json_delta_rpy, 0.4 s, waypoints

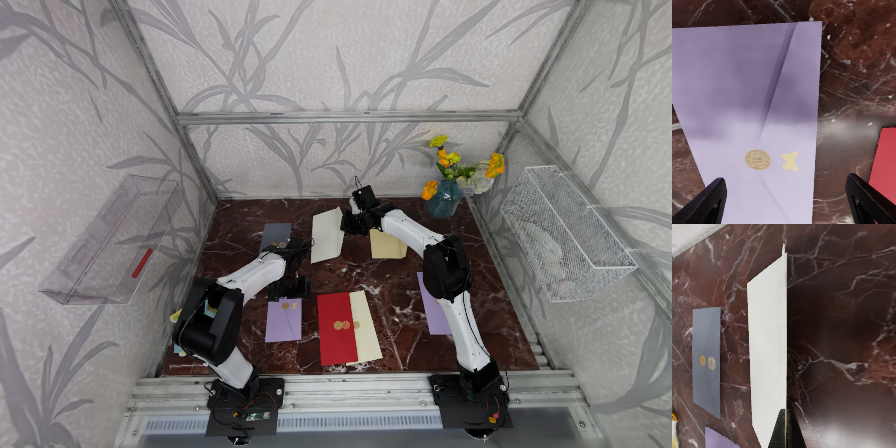R 508 27 91, 38 52 -76, 3 -83 -56, 1. L 260 198 47, 3 1 -100, 4 -100 -1, 84. Camera -120 60 886, 63 -1 -78, -2 -100 0

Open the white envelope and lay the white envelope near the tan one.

{"right": {"position": {"x": 13.6, "y": -12.0, "z": -39.8}, "rotation": {"roll": 2.0, "pitch": 1.6, "yaw": -1.5}, "grip": 0.00}, "left": {"position": {"x": -11.5, "y": 4.4, "z": 1.0}, "rotation": {"roll": 0.3, "pitch": 2.2, "yaw": 0.4}, "grip": 0.90}}
